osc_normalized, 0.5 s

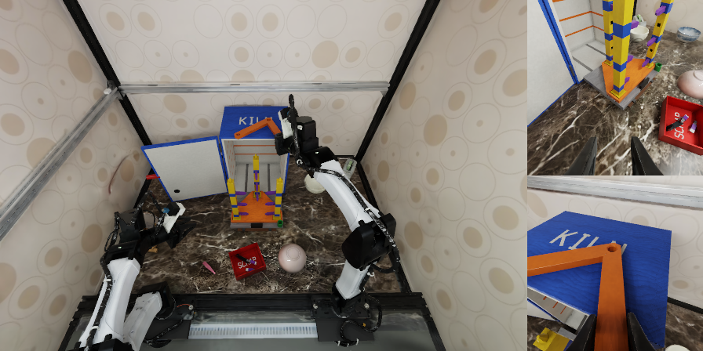R 488 -101 375, 86 36 -37, 38 -92 0, 26. L 231 222 199, 60 -68 -42, -75 -66 0, 32. Camera -145 -36 907, 64 0 -77, -1 -100 0

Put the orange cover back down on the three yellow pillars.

[-0.053, 0.015, 0.167, -0.009, 0.000, 0.040, 1.00, 0.000, 0.000, 0.000, 0.000, 0.000, 0.000, 0.33]
